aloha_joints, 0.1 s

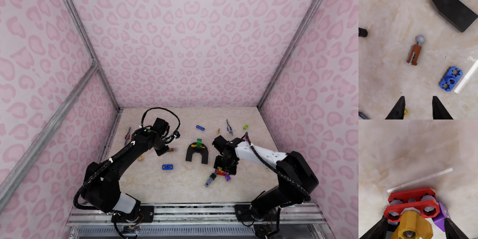R joints 33 88 53 -56 -2 54, 198 -172 47, -5 1 -100, -37 -93 1, 68. L joints -26 83 66 -51 0 37, 296 160 138, 32 -15 -94, -85 -48 -21, 35. Camera -133 67 872, 66 0 -75, -1 -100 -1
[-0.454, 1.455, 1.146, -0.891, -0.006, 0.638, 0.38, 0.568, 1.540, 0.920, -0.982, -0.027, 0.951, 0.73]

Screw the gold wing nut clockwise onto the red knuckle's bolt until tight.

[-0.454, 1.455, 1.146, -0.891, -0.006, 0.638, 0.38, 0.575, 1.531, 0.937, -0.986, -0.012, 0.260, 0.74]
